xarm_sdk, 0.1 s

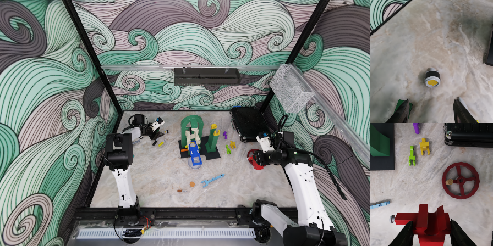R 235 -319 192, 47 7 -88, 15 -99 0, 46. L 498 222 57, 48 -60 -64, -83 -55 -10, 55. Camera -126 57 887, 64 0 -76, 0 -100 0
right.set_servo_cartesian([235.2, -319.1, 192.4, -179.8, -28.2, 8.5])
right.set_gripper_position(417)
left.set_servo_cartesian([498.1, 222.0, 56.8, -171.5, -49.4, -62.6])
left.set_gripper_position(501)

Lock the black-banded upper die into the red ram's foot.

right.set_servo_cartesian([234.3, -320.1, 190.6, -179.8, -27.8, 8.4])
right.set_gripper_position(0)
left.set_servo_cartesian([498.3, 216.4, 51.2, -171.5, -49.4, -63.3])
left.set_gripper_position(507)
